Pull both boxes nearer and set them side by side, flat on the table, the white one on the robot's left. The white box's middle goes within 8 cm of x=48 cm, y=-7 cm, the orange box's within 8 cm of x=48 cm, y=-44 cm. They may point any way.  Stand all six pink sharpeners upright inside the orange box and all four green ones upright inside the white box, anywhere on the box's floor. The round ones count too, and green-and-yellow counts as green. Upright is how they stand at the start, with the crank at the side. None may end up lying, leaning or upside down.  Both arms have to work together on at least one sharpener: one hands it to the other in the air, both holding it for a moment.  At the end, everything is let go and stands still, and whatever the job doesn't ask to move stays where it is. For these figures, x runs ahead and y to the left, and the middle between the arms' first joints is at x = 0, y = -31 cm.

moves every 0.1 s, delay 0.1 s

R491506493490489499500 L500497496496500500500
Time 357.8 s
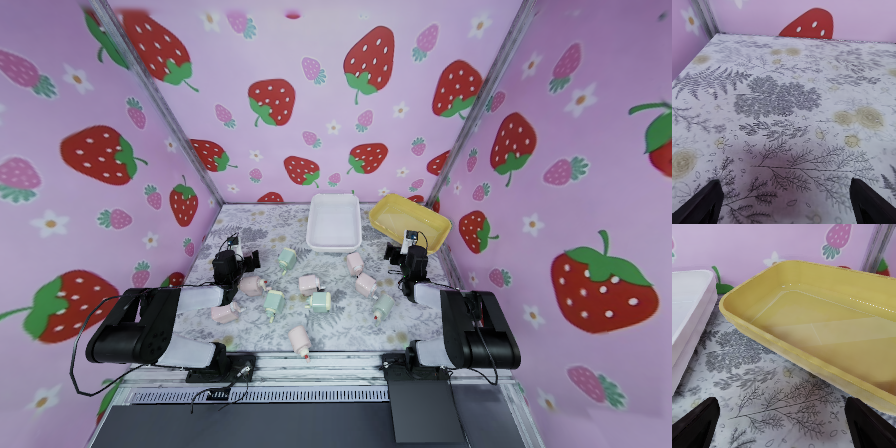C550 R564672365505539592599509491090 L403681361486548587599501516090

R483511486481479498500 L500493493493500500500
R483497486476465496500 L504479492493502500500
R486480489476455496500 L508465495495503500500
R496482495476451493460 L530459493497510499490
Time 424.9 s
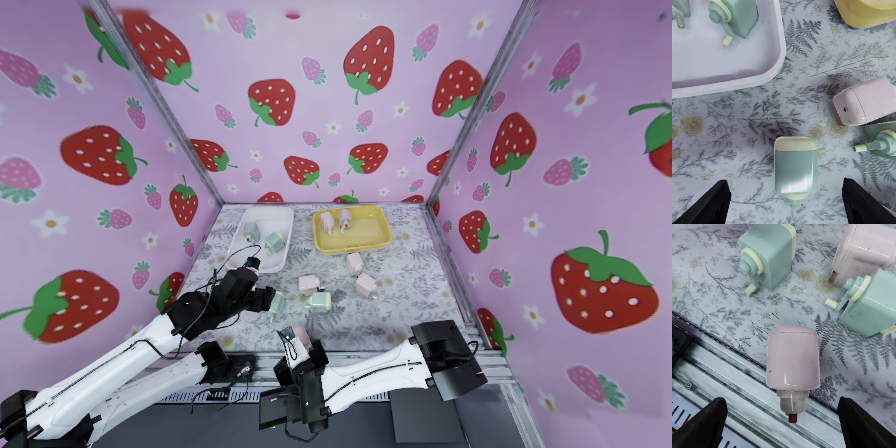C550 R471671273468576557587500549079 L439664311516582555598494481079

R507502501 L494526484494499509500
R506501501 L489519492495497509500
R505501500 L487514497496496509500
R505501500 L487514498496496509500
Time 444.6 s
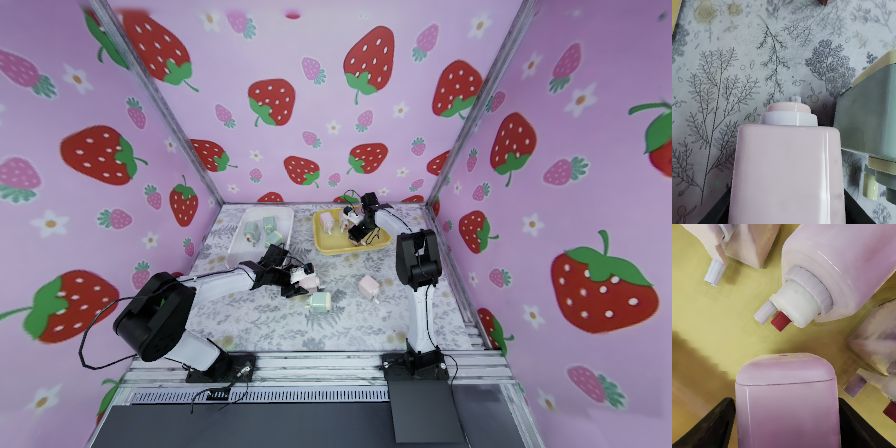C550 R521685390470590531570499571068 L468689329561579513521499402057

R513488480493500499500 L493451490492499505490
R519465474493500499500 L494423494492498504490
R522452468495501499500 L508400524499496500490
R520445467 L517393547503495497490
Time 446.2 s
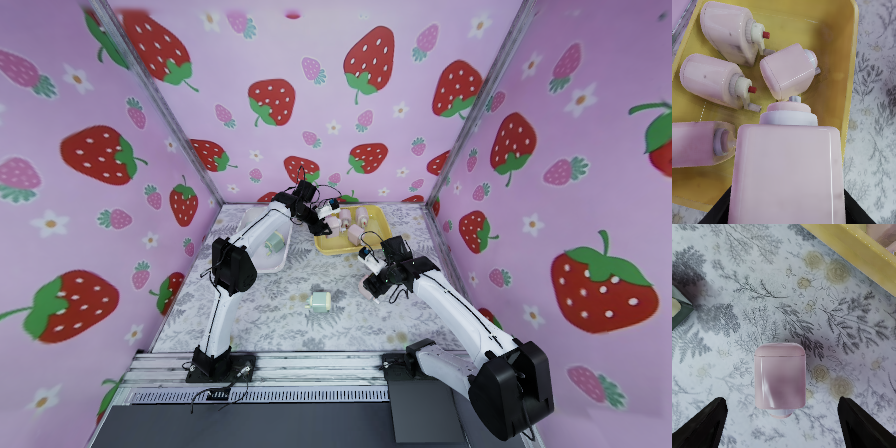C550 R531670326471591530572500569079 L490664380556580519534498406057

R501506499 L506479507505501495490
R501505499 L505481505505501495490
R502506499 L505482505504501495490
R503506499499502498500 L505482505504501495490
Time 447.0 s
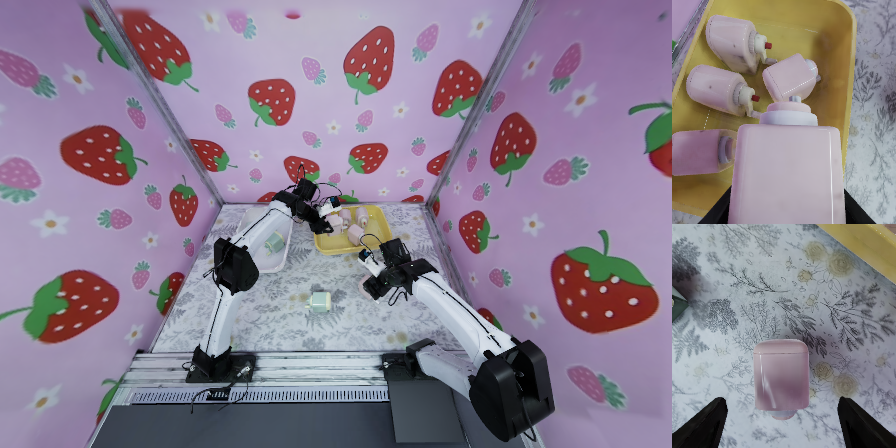C550 R532672326472591530573500568079 L492661382559578520533499406057

L500494501
L499494500
L499495500
L499495499
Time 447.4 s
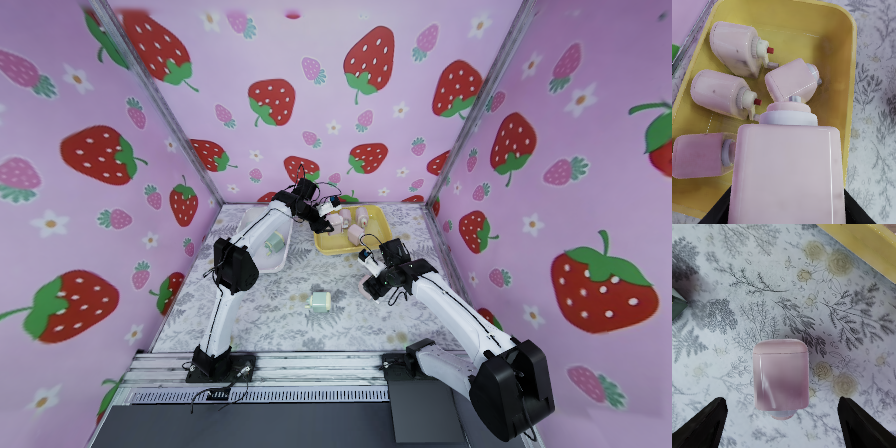C550 R532672326473591530573499568079 L492661383560577521533500406057

L499495499
L499496499
L499497499
hold
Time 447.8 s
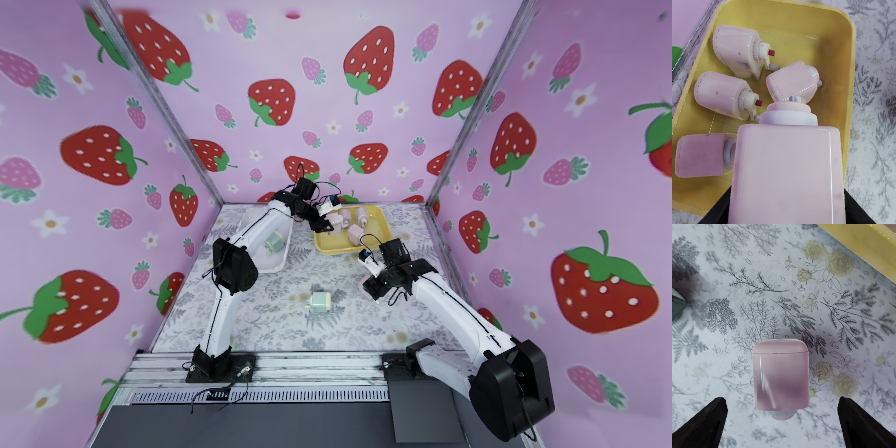C550 R532672326473591530573499568079 L492660383560577522534500406057

L499502499
L499504499
L500503500
hold
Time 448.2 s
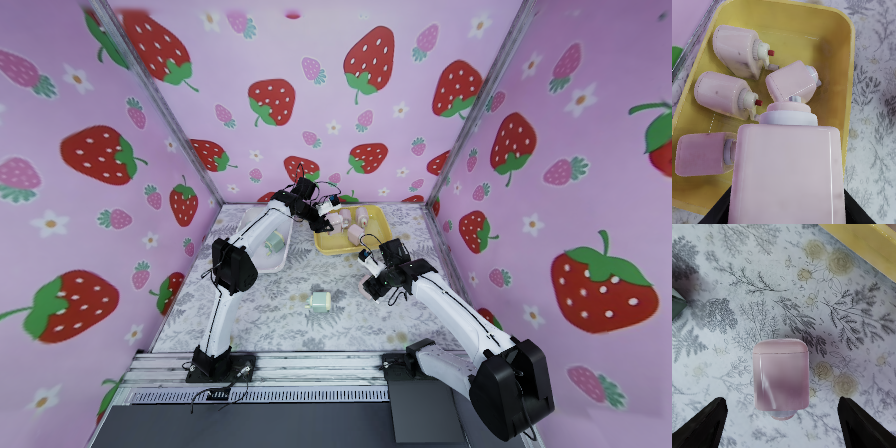C550 R532672325473591530573500568079 L492660382560577521534500406057

hold
hold
R501501497500497501500 L503508510504500498490
R502502494501494503500 L505516519507499497490
R499508502503495503500 L505545518507499497490
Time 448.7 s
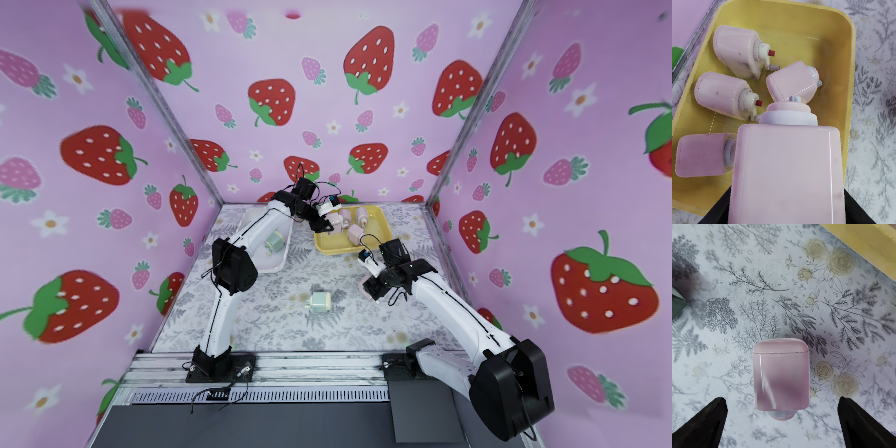C550 R532673325472591529573500569079 L492660383561576522534501406057

R495512511506497504500 L503567513505499498490
R490524520506499502500 L500573503501500500490
R487537524505502501500 L499563499499500501490
R489537516502501500500 L500539502500500500490
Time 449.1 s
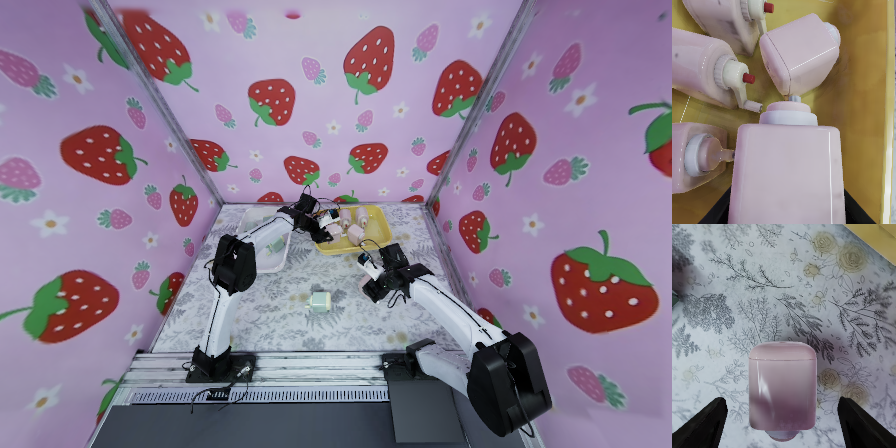C550 R531680326471591529571500570079 L491680383560577522534500406057

R492529509500501499500 L500531501499500501490
R496511507 L499527500
R499503505501501500500 L498527497497500502490
R501500502501501500460 L498527496496500503514
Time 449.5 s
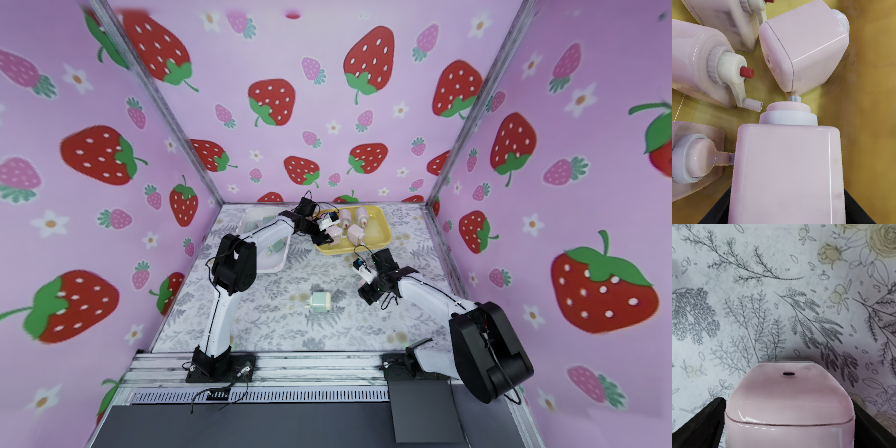C550 R529690327472592527571501571079 L491682384561576524534502406057

R501500501500501499460 L497527496495500503512
R502500499499501499460 L496519493495501503511
R503501496498501499460 L494513488494502503500
R505491491495501498460 L480495479493503504500
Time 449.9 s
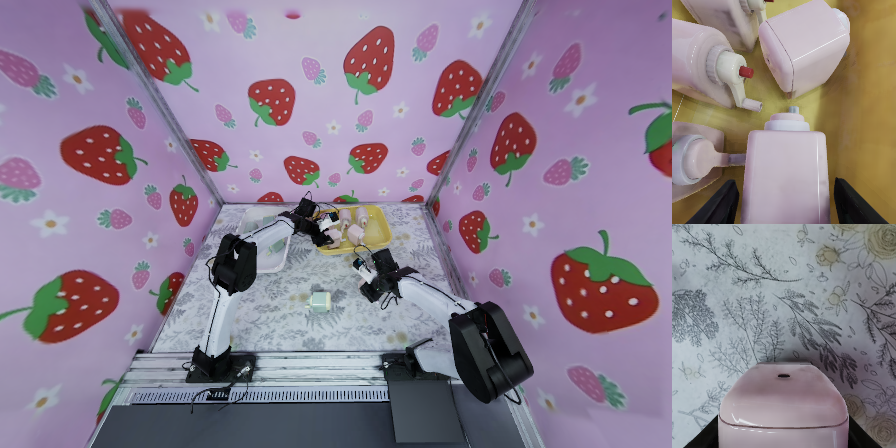C550 R529690327472592527571501570056 L491683384561575524534502406068

R507481485493501497460 L467477470491504505500
R511451488492504496490 L462460454493504509500
R513424496492507497490 L465446444496505512500
R514403533499515499490 L478459426497507515512
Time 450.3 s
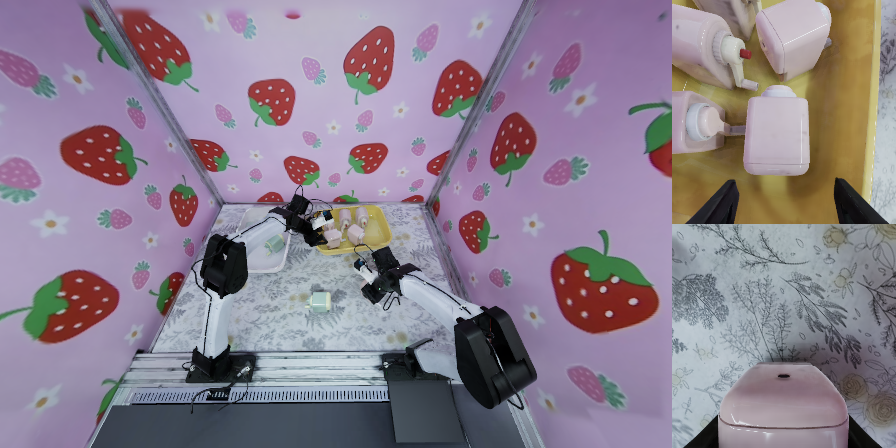C550 R530684324475594521572504570056 L483674378560578520534498406068

R516399560502521500490 L488480415496508517512
R522432575502527499490 L492508404492508520507
R525464580502528499490 L491522404490506522500
R528491571498529499490 L488524409492505521500
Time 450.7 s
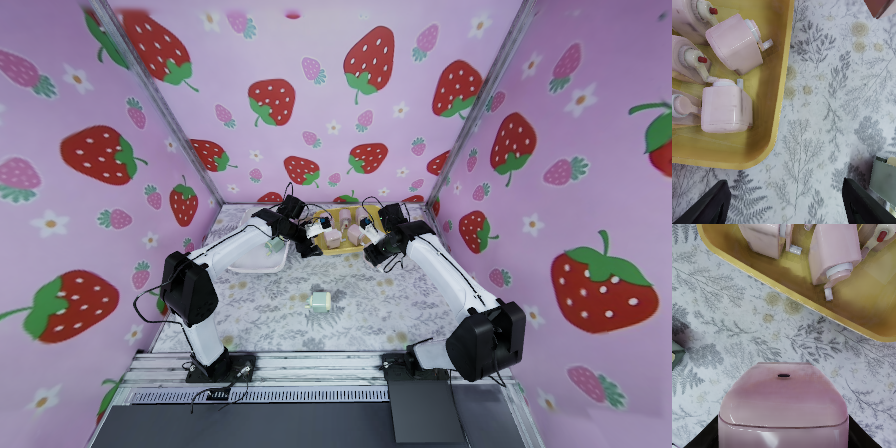C550 R532655348478592533584501555056 L482661353554583516525502403079

R530497569498529499490 L487519413494504520500
R528493573500529499490 L490522419497504518500
R528490575502529499490 L494528423499505516500
R525496575504527499490 L492532442498504514500
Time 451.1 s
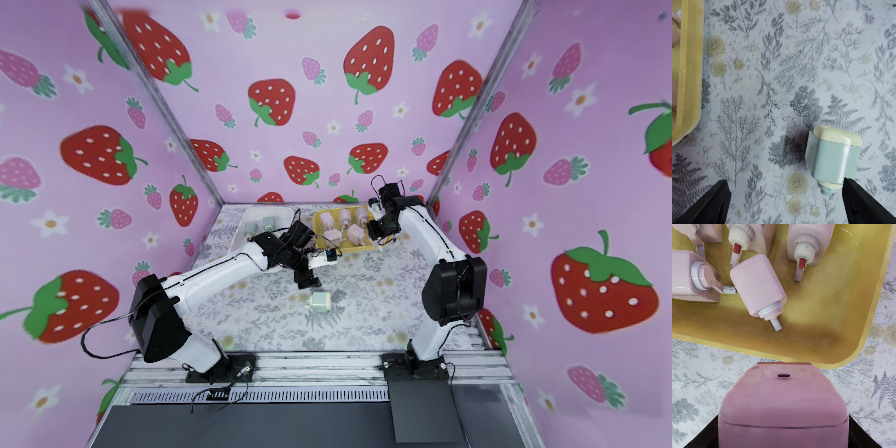C550 R539657371488593534595501530056 L482664325544590509515502401079

R523505571505525500490 L491531461498503511500
R517508549504517500490 L492522486499500508500
R512506532503510500490 L492516497499499507500
R509496515503506499490 L493511500499499506500
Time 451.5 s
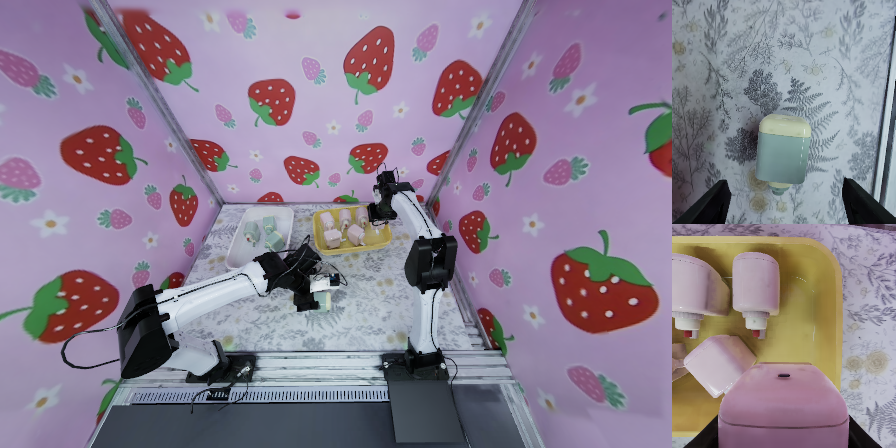C550 R543662392495593537599501511056 L482670312538592504510500401079

R507487511505504500490 L493511499499499506500
R507485508505503499490 L493511499499499506500
R507486507504502499490 L493511499499499506500
R507486507504502499490 L493511499499499506500
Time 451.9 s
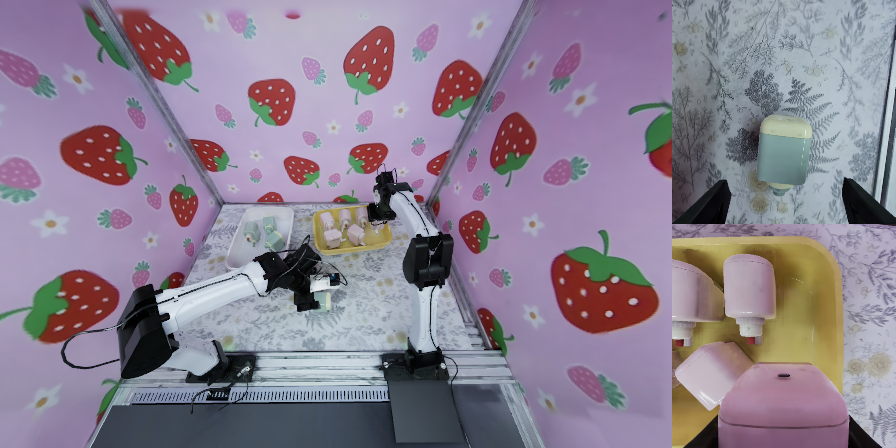C550 R543664394496593537600501509056 L482670312538592505510501401079

R507486507504502499490 L493511498499500506500
R506490506503502500490 L494510498498500505500
R506495502 L494508497498500504500
R504499500 L496505497498500503500
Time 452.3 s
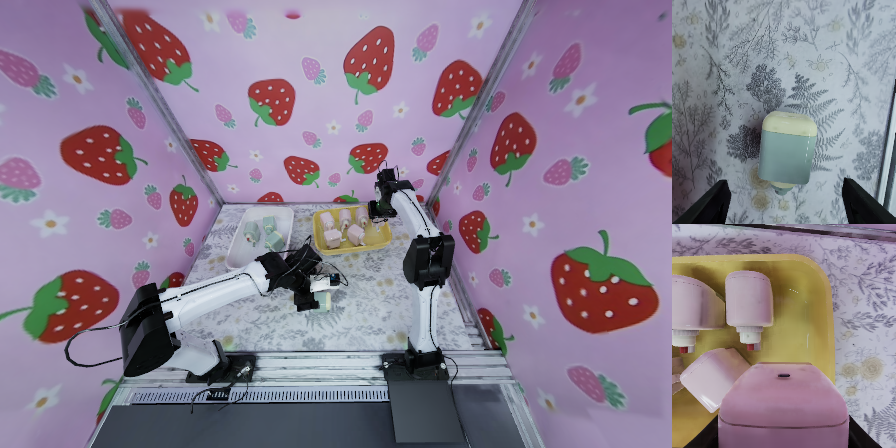C550 R544660395497591540600500508056 L481672312535594505511501401079

L497502497
L498501498
hold
hold
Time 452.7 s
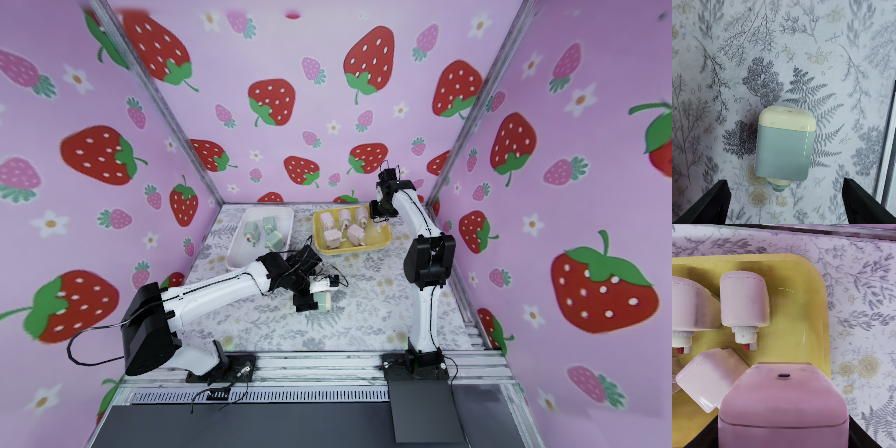C550 R545660395497592540600500507056 L480672312533594504511500401079

hold
hold
R497510510504505500490 L509508504501508497500
R495519520508510501490 L517516508502515495500
R496548520508509501490 L524533507502514495500
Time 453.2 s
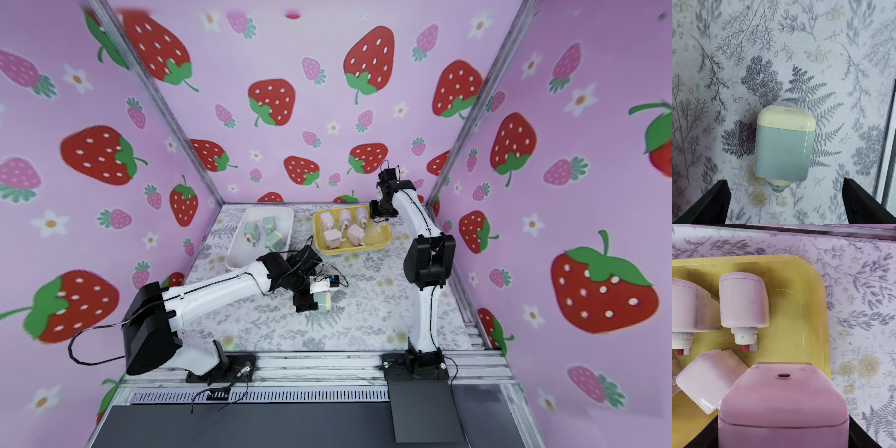C550 R545661396498591541600500504056 L481674312533594503509500400079

R493572515506506501490 L528545505502510495500
R494575504502502500490 L520542500501505497500
R495563499500500499490 L514533498500502498500
R496537502502499499490 L510514499501502498500
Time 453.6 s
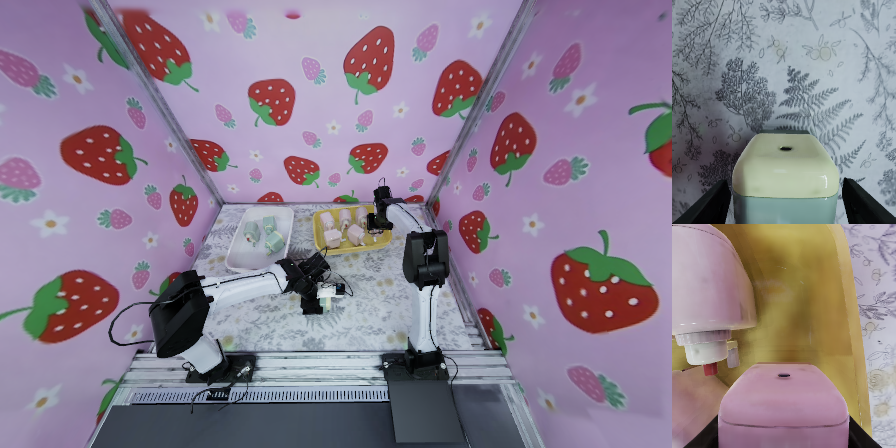C550 R546683395501592539600500498056 L484688312531595498501498400079

R496521501501499499490 L507503501501501498500
R496510501 L505499501501501498460
R496508499 L504499500500501498460
R496509498500499499514 L503500499500501499460
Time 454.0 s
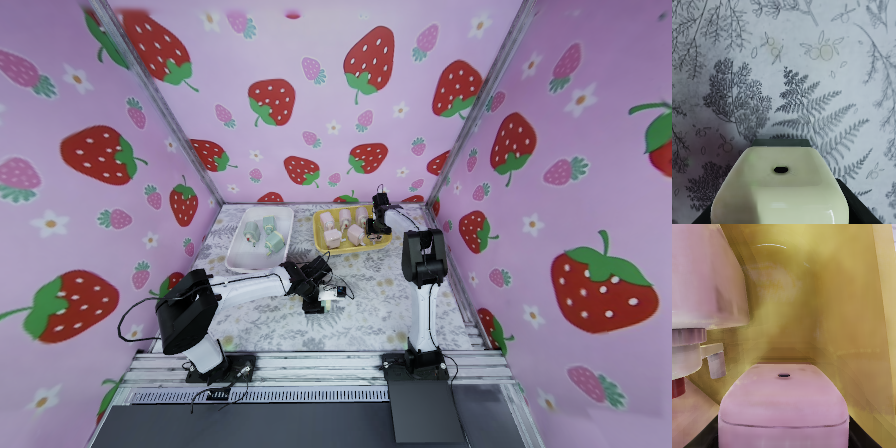C550 R546689396501592539600500498056 L485691312531595498500498400059

R496509497499499499513 L501500497499501500460
R497503491498499499512 L496488495498500501460
R498499485496499499500 L492475492496499503460
R498479471494500499500 L481446496496491505490
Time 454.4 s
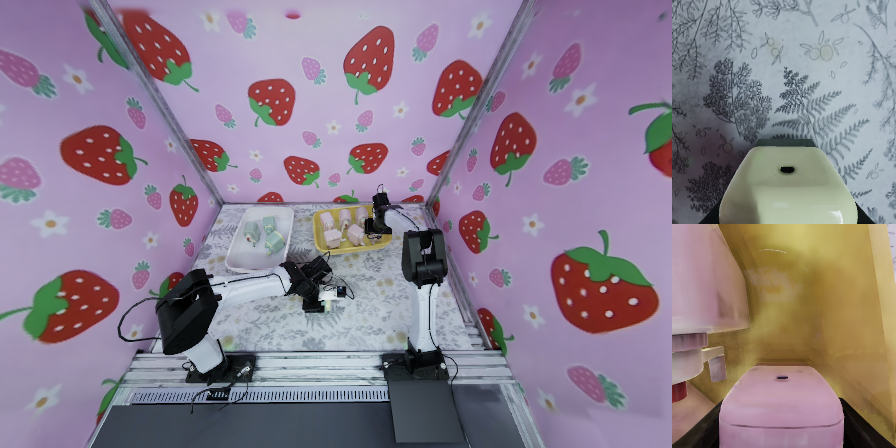C550 R546689396501592540600500498068 L485691311530595497500497400056

R499460458493500498500 L472418503497484506490
R498437449495500499500 L461393526503466500490
R497424446498499499500 L447385545508451497490
R497437445500499499522 L428420553508440497490
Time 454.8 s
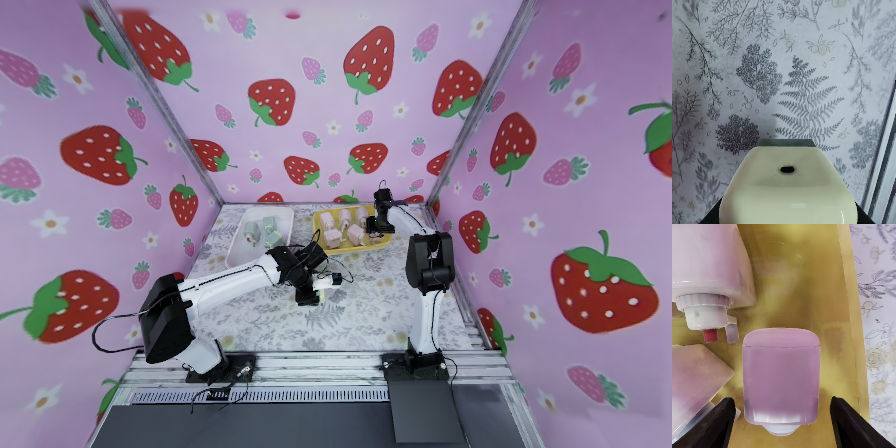C550 R545675388501592538600500497068 L478669315527596501519496402056

R497458445499499499522 L420456554506436498490
R498485455497499499511 L416486551503435499490
R498500469496499499500 L417495552502435499490
R499508481496500499500 L418494554504435499490
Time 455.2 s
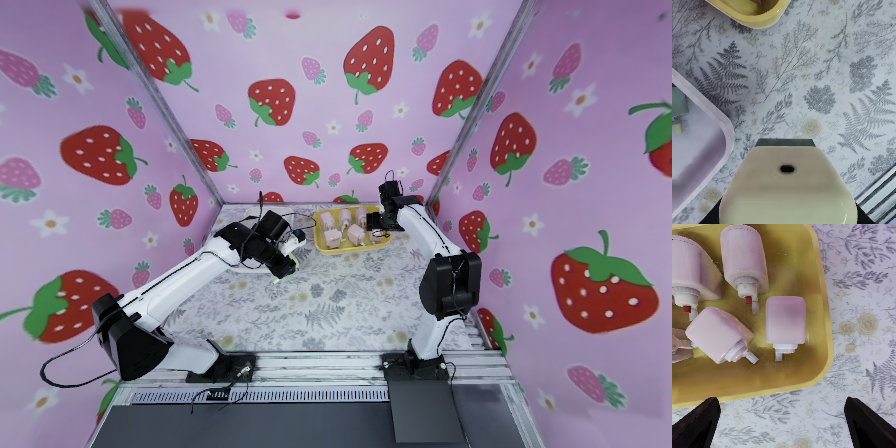C550 R545657377500590543600501498089 L453655333520595522575500434056

R499509486496500499500 L419491557505435499490
R498506489497499499500 L419491557506435500490
R498504490 L418491558506435500490
R498504490 L422498555508440501490
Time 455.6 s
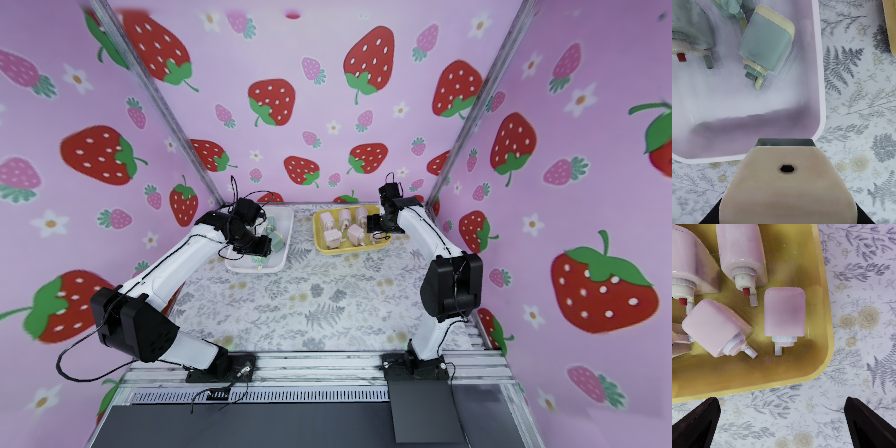C550 R545659375500591542600501497089 L427656349501596528600501495056

R498504490 L425504554509444501490
R499504493 L448507538507462501490
R501502499 L467506527506478501490
R502500502 L485496516506490502490
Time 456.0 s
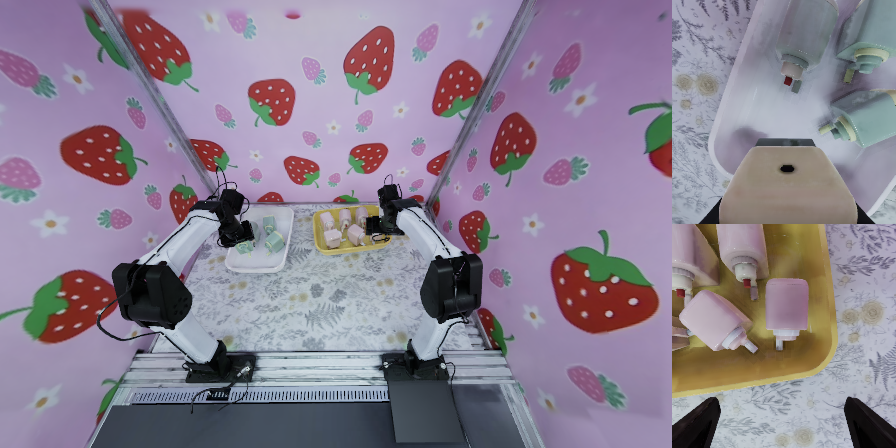C550 R544660373500592540600500498089 L406662362486596524590502544056

R502500502 L494489513507496502490
R502500502 L495487512507497502490
R502500502 L495487512507498502490
R502500502 L495487512507498502490
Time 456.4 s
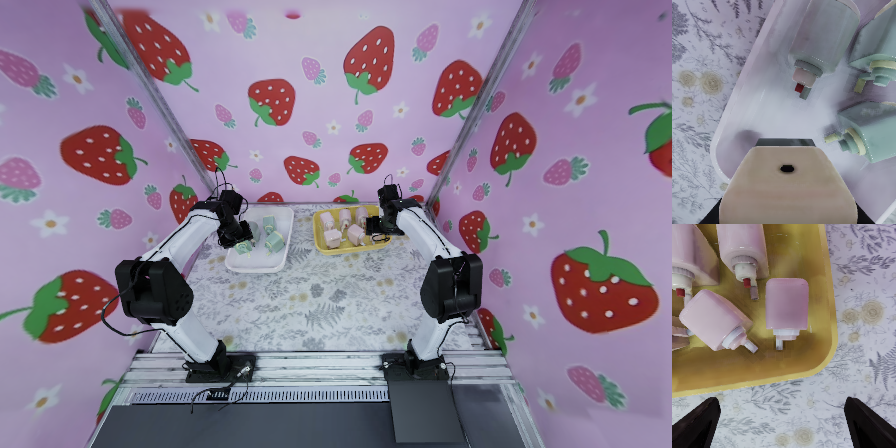C550 R544660373500592540600500498089 L404664363485596523587502548056

R502500502 L495487512507499502490
R502500502 L496488510506499502490
R502500502 L497491507504499502490
R501500502 L498494503
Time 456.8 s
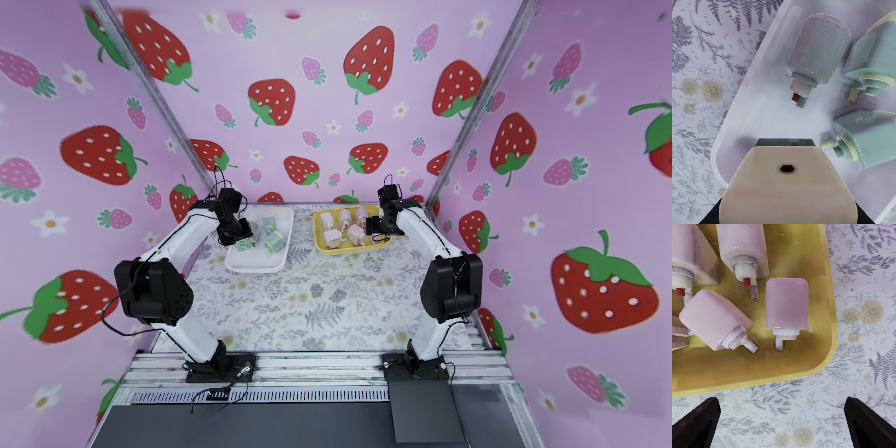C550 R544660373500592540600500498089 L404662365484595527587501549056

R500500502 L499497501
hold
hold
hold
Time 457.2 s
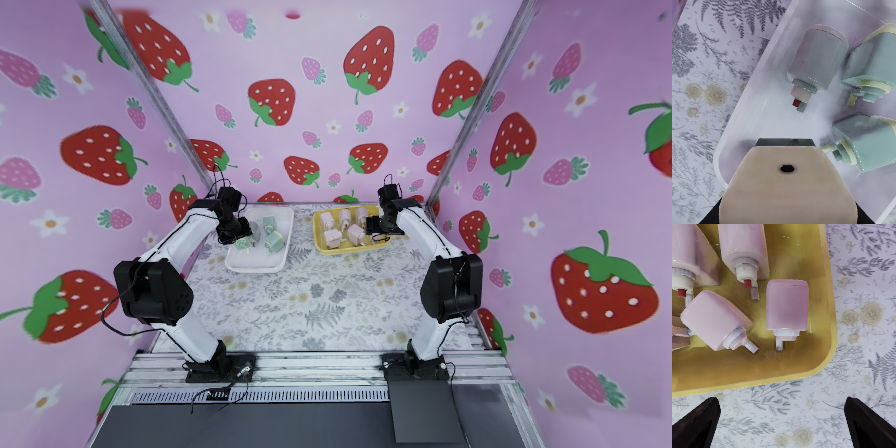C550 R544659374500591541600500499089 L403661366482594528587501550056

R500502501
R500502500
R500502500
R501502500
R501502500
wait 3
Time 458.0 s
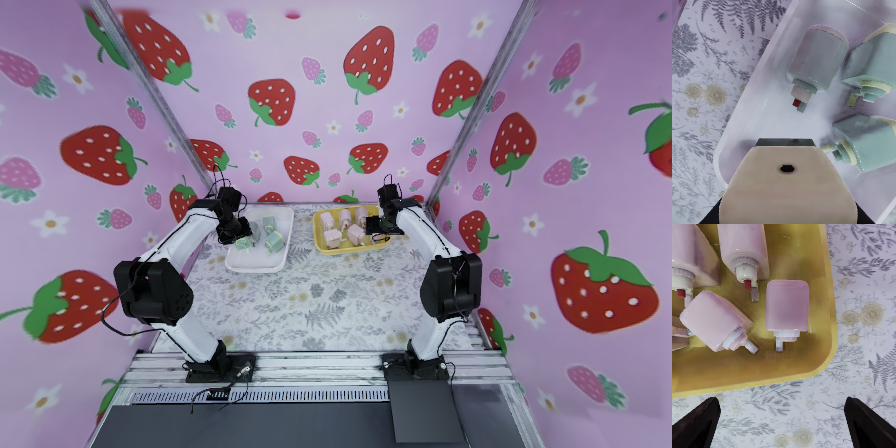C550 R544660374500591540600500499089 L403661366482594528587501550056

hold
L502510507504496500490
L504521514508493499490
L504549514507494500490
L505573509505496500490
L503575500501498500490
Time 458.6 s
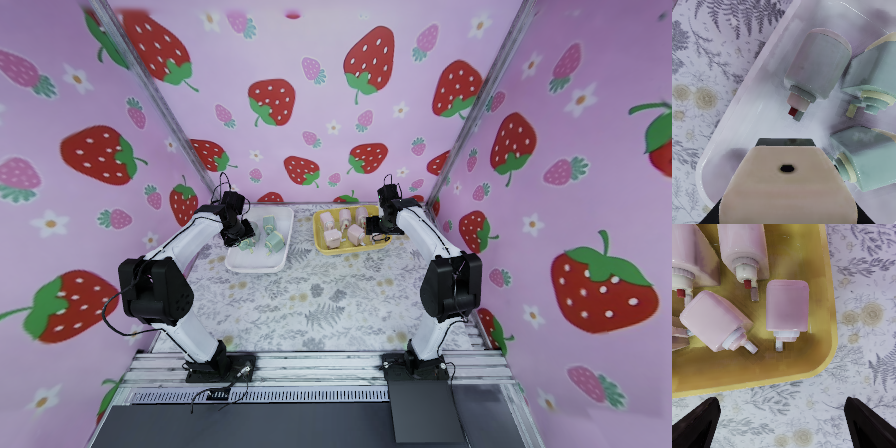C550 R544660374500591540600500499089 L404668368481593532584499554056

L501569496498499500490
L500547497497500501490
L500531496497500501490
L500518496
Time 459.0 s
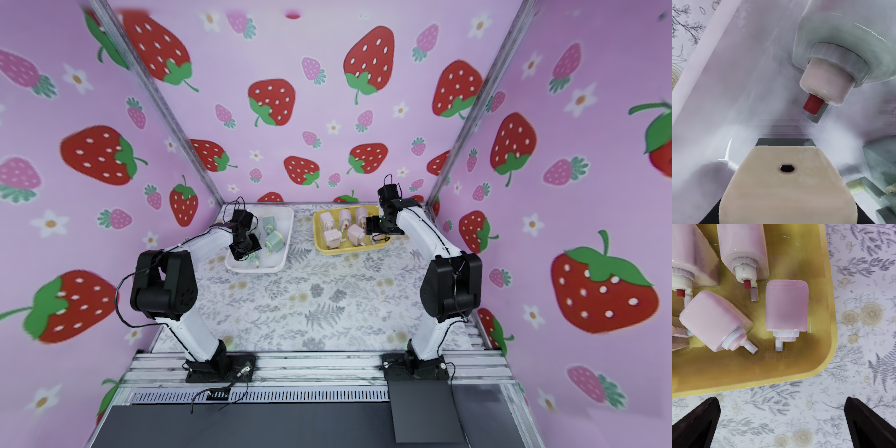C550 R544660374500592540600500499089 L404686365481594528583500555056

L500515494497500501490
L499515492496500501514
L500515491495501501513
L499510486494500501512
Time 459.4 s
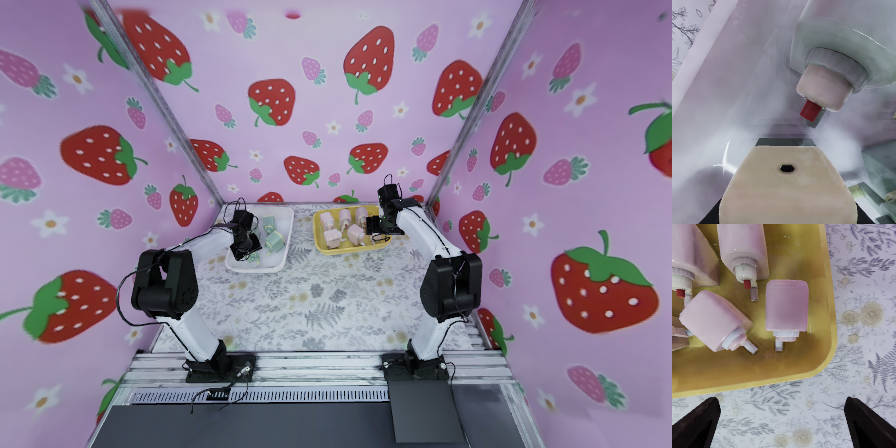C550 R544660374500592540600500499089 L404686366481594530583500555062

L500504480492500501500
L503483469490499501500
L507462460489498501500
L514437457493498501500
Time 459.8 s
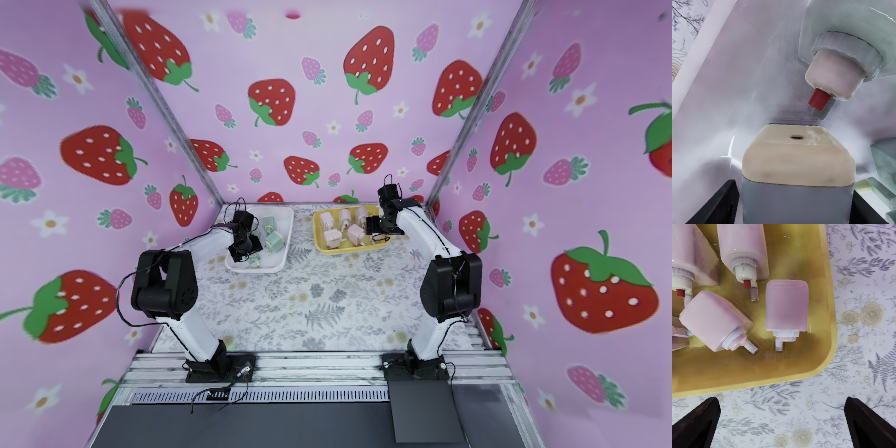C550 R544660374500592540600500499089 L404686362480595525583503556067

L518422458498498501500
L520438457499498500522
L521461456498499500522
L515487466496500500512
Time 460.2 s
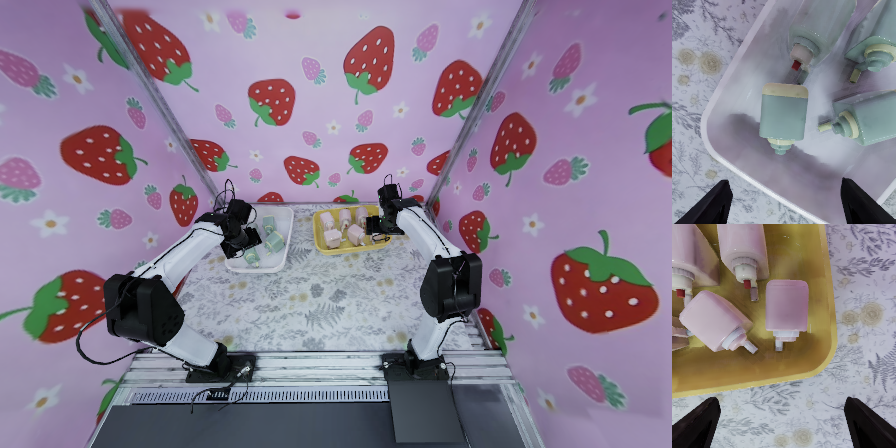C550 R544660374500592540600500499089 L411662355481593530583499556083

L511500479496501500500
L503507486495500501500
L500508488495500501500
L499508489495500501500
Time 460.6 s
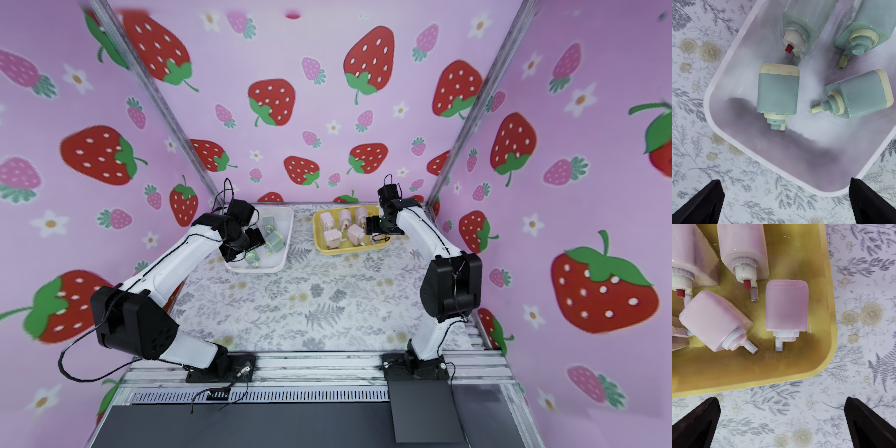C550 R544660374500592540600500499089 L415658351482593532584498555089

L499508489495500501500
L499508489495500501500
L499508489495500501500
L499507491496500501500
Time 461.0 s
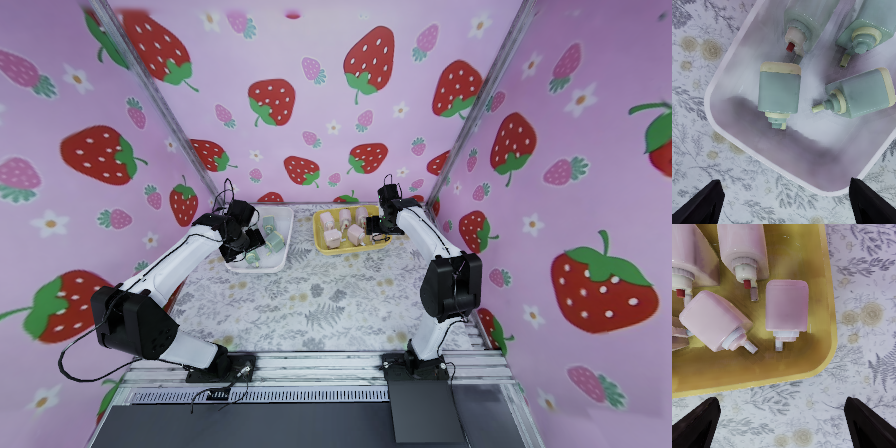C550 R544660374500592540600500499089 L415659350481593530583499555089

L499504494
L499501497
hold
hold
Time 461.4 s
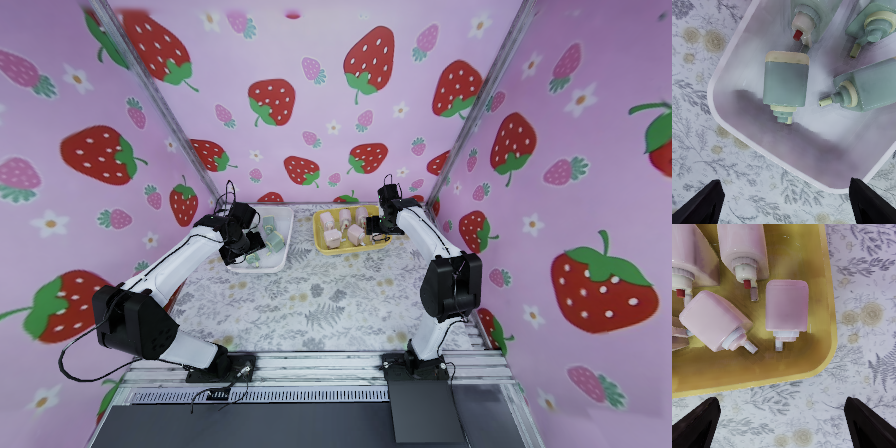C550 R544660374500592540600500499089 L415660348481594527583501555089

hold
hold
hold
hold
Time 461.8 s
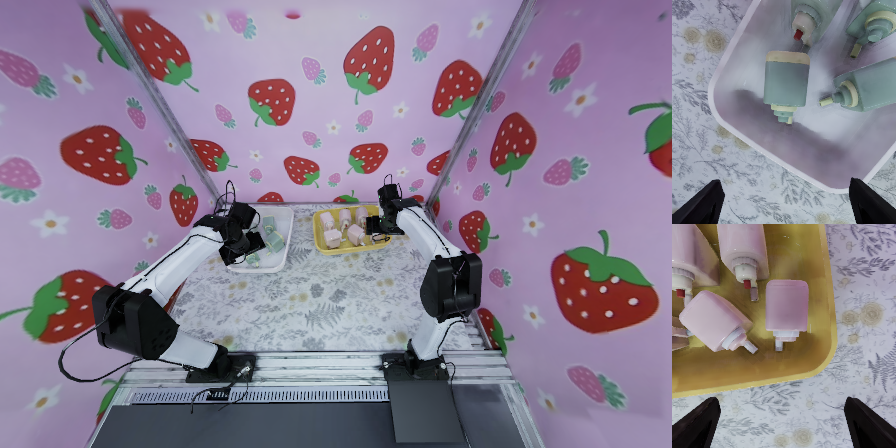C550 R544660374500592540600500499089 L415660348481594527583501555089

hold
hold
hold
hold
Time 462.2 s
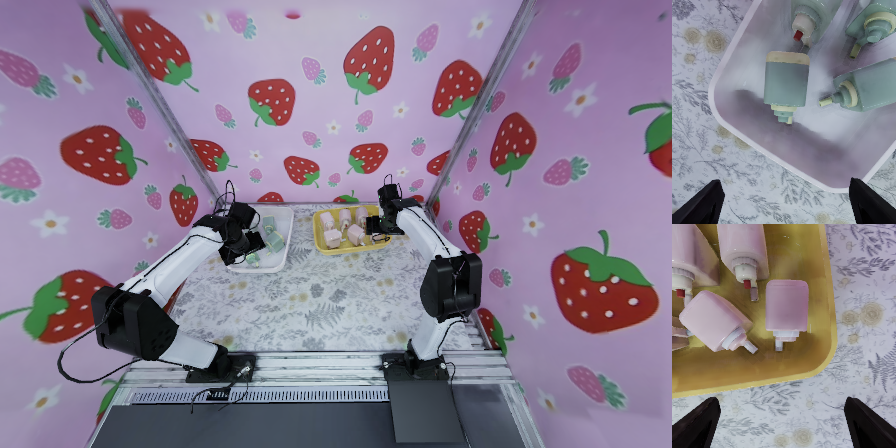C550 R544660374500592540600500499089 L415660348481594528583501555089

hold
hold
hold
hold
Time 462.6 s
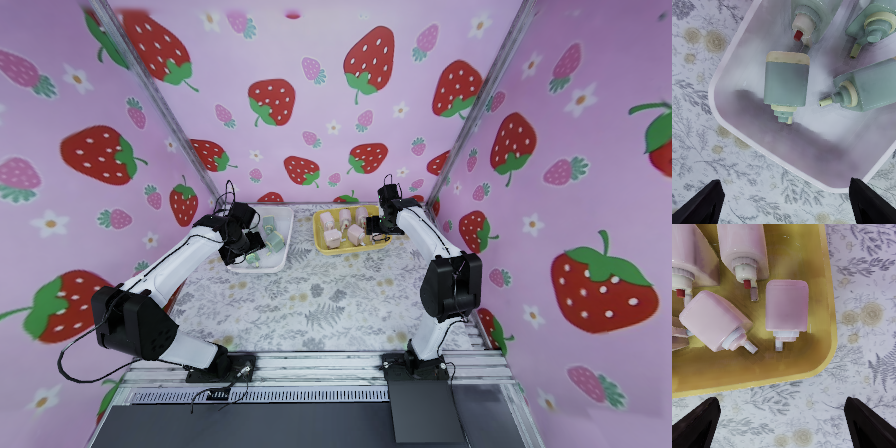C550 R544660374500592540600500499089 L415660348481594528583501555089

done
